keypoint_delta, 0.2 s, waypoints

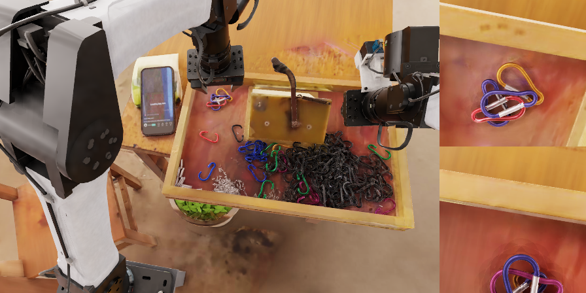R 238 528 303, -2 89 46, 100 2 2, 40. L -41 491 349, -1 100 7, 100 1 3, 52. Camera 558, -7 91 40, 100 8 0

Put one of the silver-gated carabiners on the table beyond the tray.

R502496507510492518501490515 L500500500495500500504500500
